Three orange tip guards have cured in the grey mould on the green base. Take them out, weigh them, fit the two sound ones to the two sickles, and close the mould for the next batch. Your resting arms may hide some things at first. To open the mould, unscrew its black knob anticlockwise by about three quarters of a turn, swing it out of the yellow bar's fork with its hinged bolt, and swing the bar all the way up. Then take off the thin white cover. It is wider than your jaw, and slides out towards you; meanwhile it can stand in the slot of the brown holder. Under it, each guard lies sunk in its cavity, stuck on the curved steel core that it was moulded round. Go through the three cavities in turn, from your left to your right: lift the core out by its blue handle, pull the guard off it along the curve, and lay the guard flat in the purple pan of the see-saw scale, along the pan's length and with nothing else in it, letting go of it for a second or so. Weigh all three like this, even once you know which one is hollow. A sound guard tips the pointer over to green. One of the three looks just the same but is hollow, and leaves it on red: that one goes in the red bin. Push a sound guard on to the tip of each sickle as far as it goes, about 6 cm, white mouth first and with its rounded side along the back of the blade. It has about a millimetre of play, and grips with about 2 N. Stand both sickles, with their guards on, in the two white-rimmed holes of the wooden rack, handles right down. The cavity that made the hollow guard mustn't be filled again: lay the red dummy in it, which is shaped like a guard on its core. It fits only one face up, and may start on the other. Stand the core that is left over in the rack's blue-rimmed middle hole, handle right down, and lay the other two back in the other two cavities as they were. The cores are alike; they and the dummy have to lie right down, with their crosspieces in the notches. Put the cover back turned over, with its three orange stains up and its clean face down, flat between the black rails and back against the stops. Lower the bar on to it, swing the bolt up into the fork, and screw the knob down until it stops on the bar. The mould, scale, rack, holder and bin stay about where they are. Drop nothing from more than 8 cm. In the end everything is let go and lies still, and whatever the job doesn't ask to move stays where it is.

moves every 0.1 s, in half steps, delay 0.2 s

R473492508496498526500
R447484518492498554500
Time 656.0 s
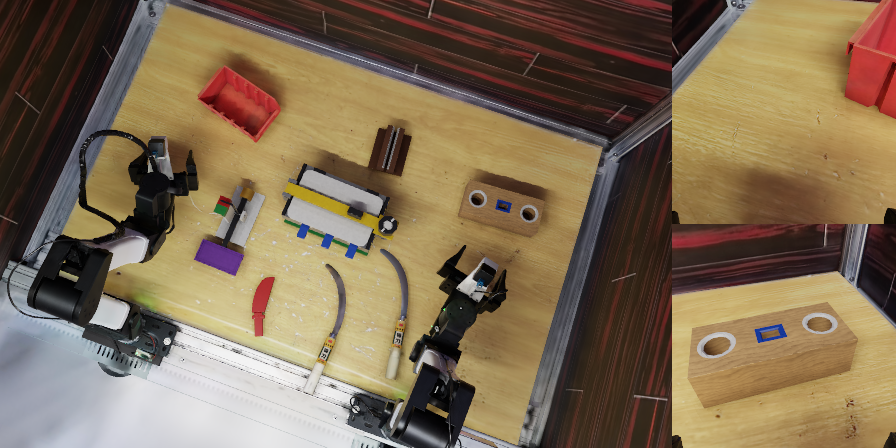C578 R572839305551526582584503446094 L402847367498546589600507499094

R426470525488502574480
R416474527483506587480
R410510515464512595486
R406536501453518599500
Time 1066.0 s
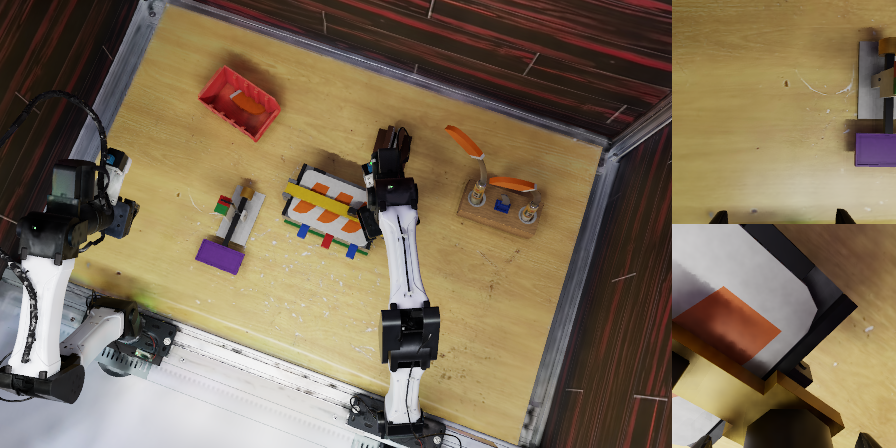C578 R521838323504600501595496532067 L394802327514591539594500465049

R499498494496500506500
R501498493
R501498493
R499498494
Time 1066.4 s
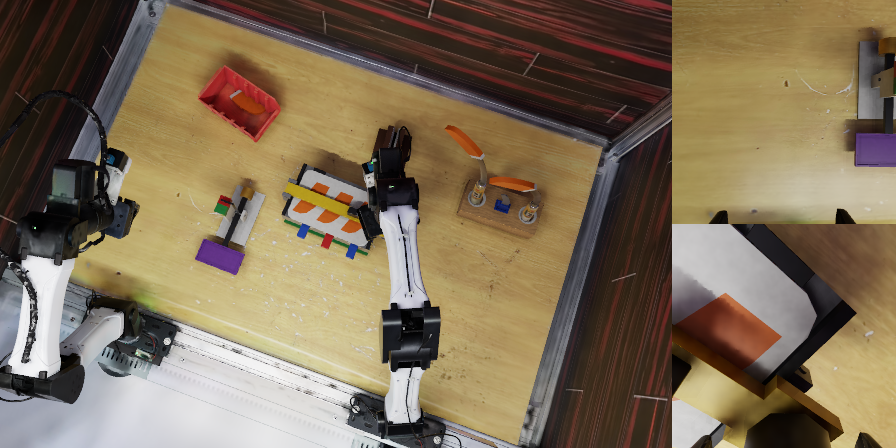C578 R521838324502600501595498532067 L394802327514591539594500465049

R498500496
hold
hold
hold
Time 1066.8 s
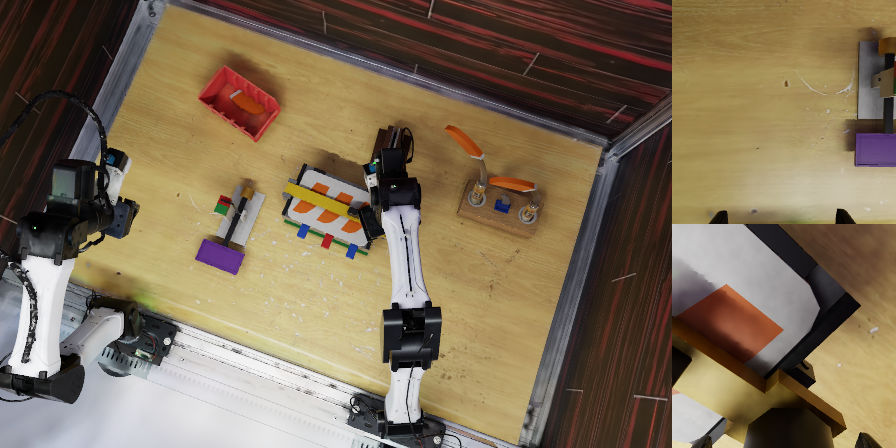C578 R521838323501600500595499532067 L394802327514591539594500465049

hold
hold
R501498502502500499463
R499498503502500499463
R499498503502500499479
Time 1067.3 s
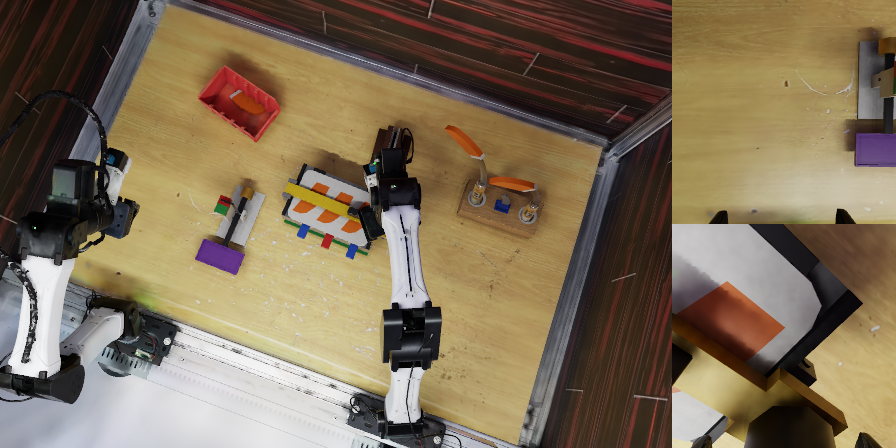C578 R521838323501600500595500532059 L394802327514591539594500465049

R498498501500500500492
R498498501500500500492
R498498501500500500492
R498498501500516500490
R501500502500532500490
R501500502501546502490
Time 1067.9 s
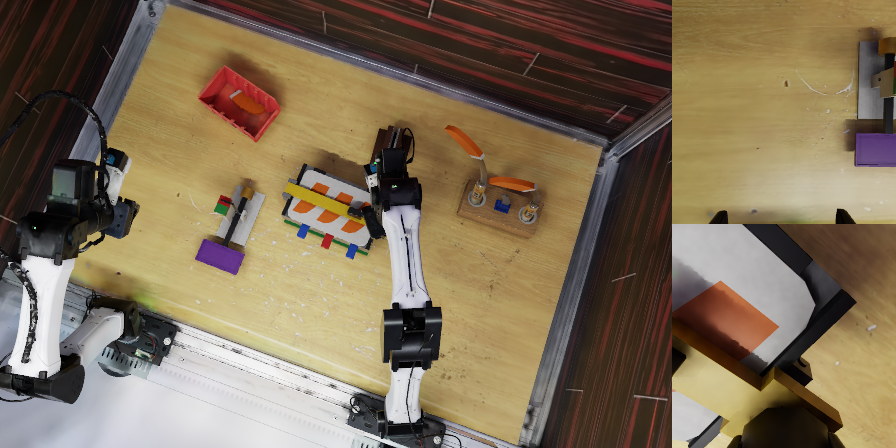C578 R521838323501600500595499531038 L394802327514591539594500465049

R500500500501552502490
R498500501501556502490
R498500501500558500490
R498500501500560500490
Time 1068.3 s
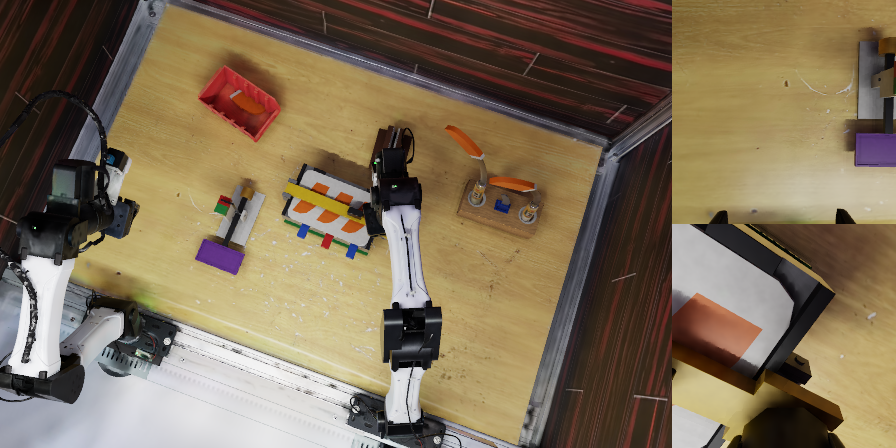C578 R521838323501600500599499514038 L394802327514591539594500465049

R498500501500560500490
R498500501500560500490
R500500500500560500490
R500500500500560500490
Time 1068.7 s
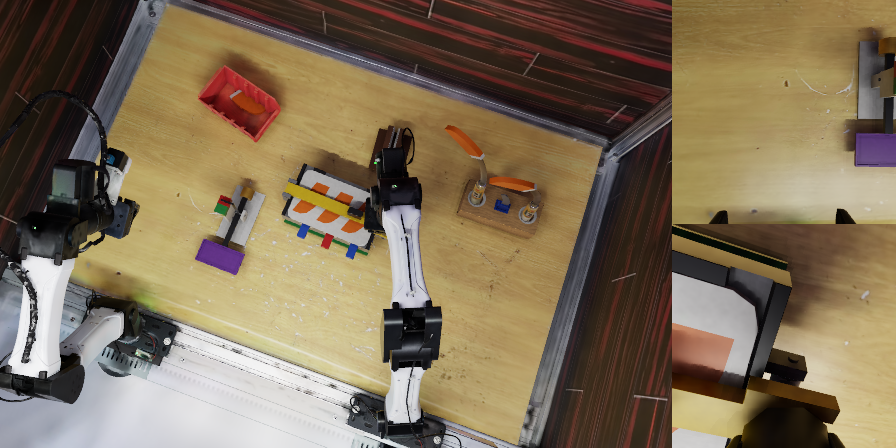C578 R521839323501600500599499487038 L394802327514591539594500465049

R500500500500560500490
R498500501500560500490
R500500500502560499490
R500500500502560499490
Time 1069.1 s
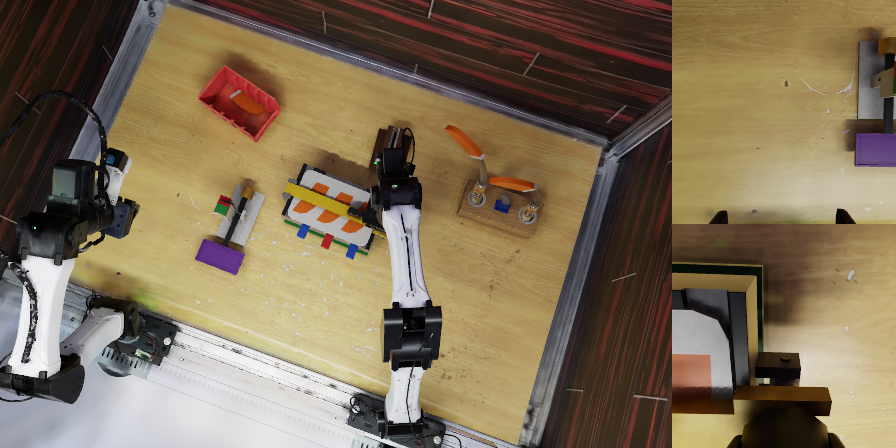C578 R521839323501600500592499462038 L394802327514591539594500465049

R498500501503560501490
R498500501503560501490
R498500501503560501490
R498500501503560501490
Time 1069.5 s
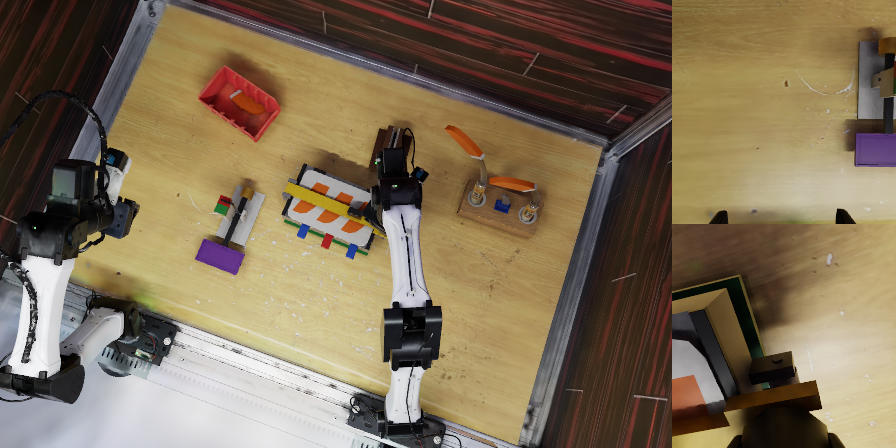C578 R521839323501600499579499439038 L394802327514591539594500465049

R498500501503560501490
R498500501503560501490
R498500501503562501490
R498500501502562499490
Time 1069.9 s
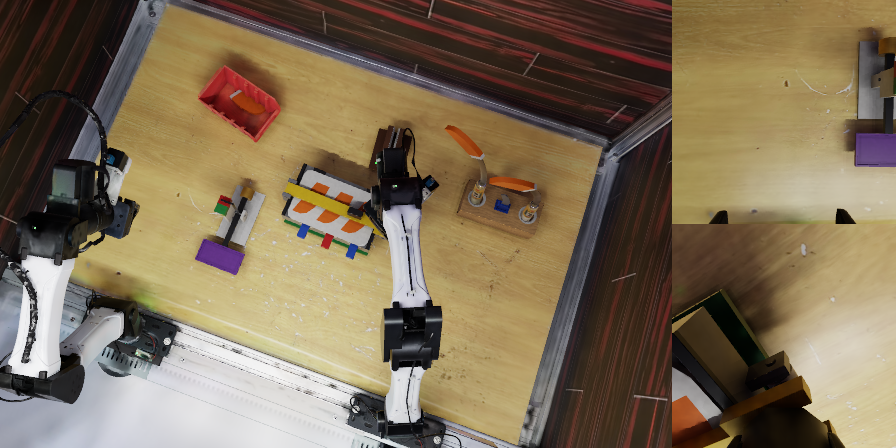C578 R521839323501600499560499420038 L394802327514591539594500465049

R499500503502564499490
R500500500500500500490
R500500500500500500490
hold
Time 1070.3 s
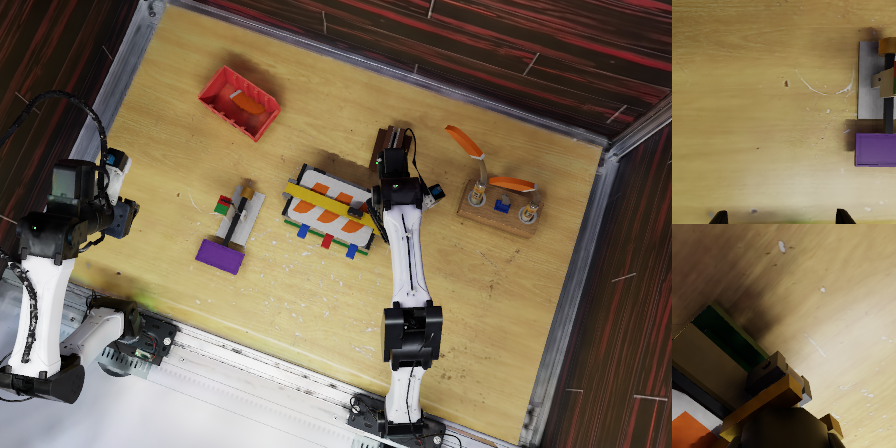C578 R521839323500600499544499410038 L394802327514591539594500465049

hold
hold
R500500500500498500524
R500500500500498500524
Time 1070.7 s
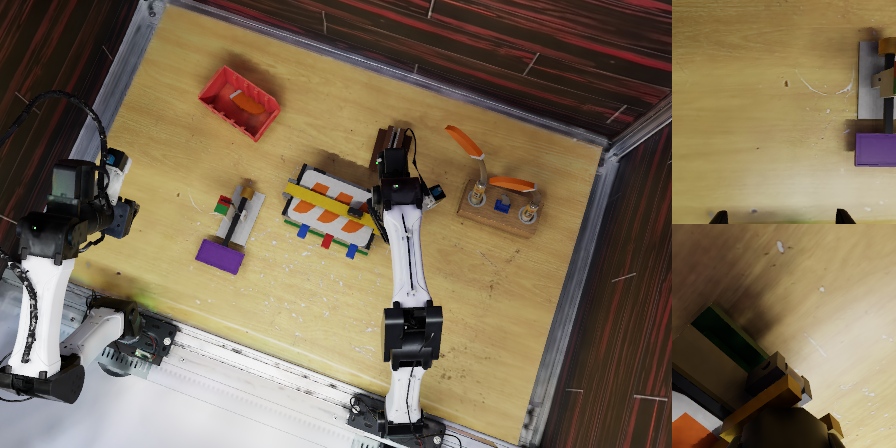C578 R521839323500600499544499410038 L394802327514591539594500465049

R500500500500498500518
hold
hold
hold
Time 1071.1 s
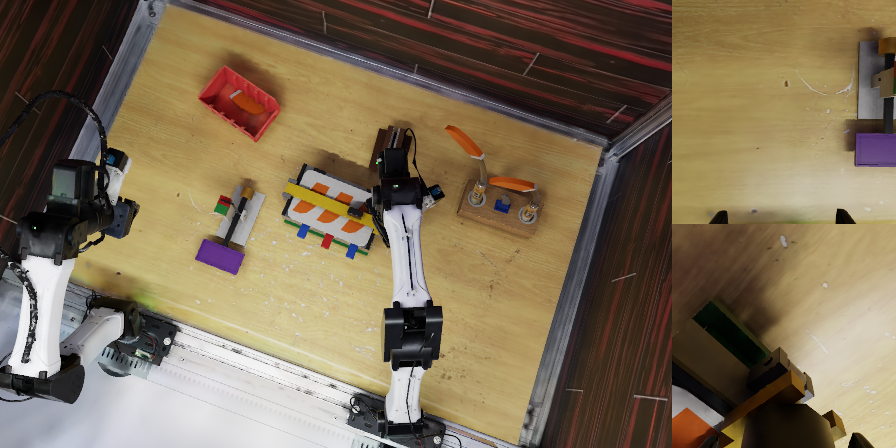C578 R521839323499600499545500411061 L394802327514591539594500465049

hold
R503472497501498497500
R504444494503496497500
R504428470510472493500
R506428440517450490500
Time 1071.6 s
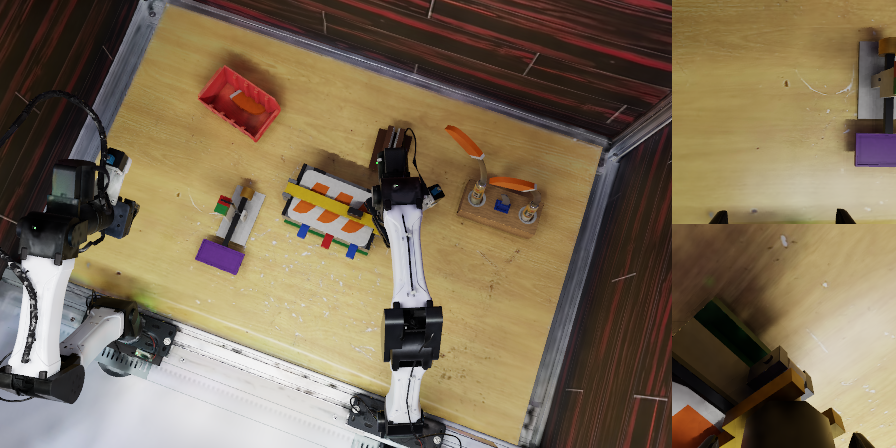C578 R521837323499600499546500411061 L394802327514591539594500465049

R506428412524430485500
R504420412532418483500
R504420426539412480500
R504430432538410476500
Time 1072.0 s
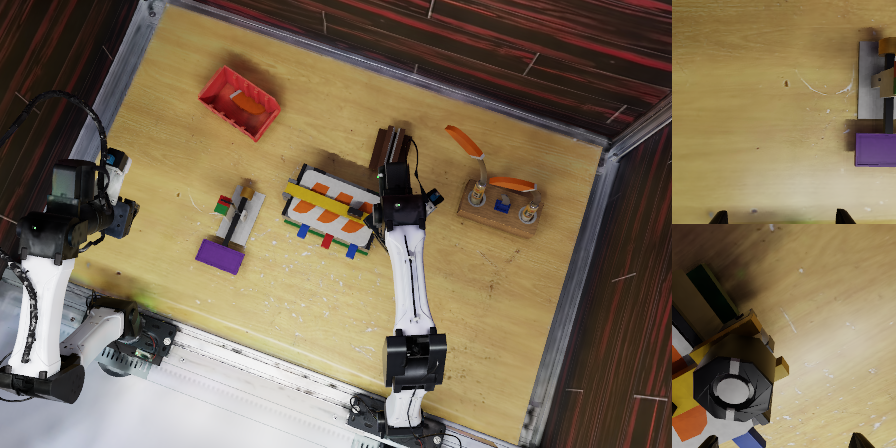C578 R521829313501600504564503423061 L394802327514591539594500465049

R506438431535410471500
R506438431533410467500
R505456458526436475500
R504474485517462484500
